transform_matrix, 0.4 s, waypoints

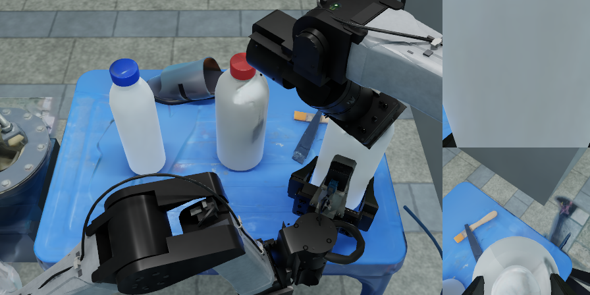R 289 -190 231, 41 -51 -75, -78 -63 -1, 59. L 279 -183 85, 90 -44 1, -44 -90 3, 91. Camera -123 4 722, 58 2 -81, 1 -100 -1
right matrix: 0.468 -0.781 0.415 0.289 -0.590 -0.625 -0.511 -0.190 0.658 -0.006 -0.753 0.231; gripper: 0.059
left matrix: 0.005 -0.445 0.896 0.279 0.030 -0.895 -0.445 -0.183 1.000 0.030 0.009 0.085; gripper: 0.091

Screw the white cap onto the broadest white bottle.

right matrix: 0.465 -0.777 0.425 0.277 -0.588 -0.630 -0.508 -0.174 0.662 -0.014 -0.750 0.236; gripper: 0.060
left matrix: 0.008 -0.443 0.896 0.248 -0.005 -0.896 -0.443 -0.166 1.000 -0.001 -0.009 0.076; gripper: 0.092
